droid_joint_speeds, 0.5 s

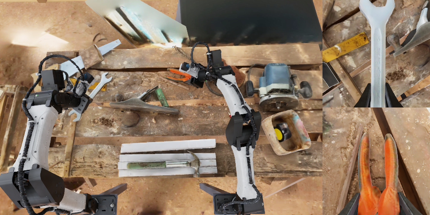R joints 9 157 138 -46 -36 -59, 582 -119 21, 25 63 -74, 96 -28 9, 53. L joints 8 107 90 -55 17 40, 425 318 151, 34 -24 -91, -57 -82 1, 21. Camera 161 16 924, 28 0 -96, -1 -100 0

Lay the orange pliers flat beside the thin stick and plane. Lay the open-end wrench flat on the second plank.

[0.00, -0.01, 0.01, -0.01, 0.00, 0.00, 0.87, 0.00, 0.00, 0.00, 0.00, 0.00, 0.00, 1.00]
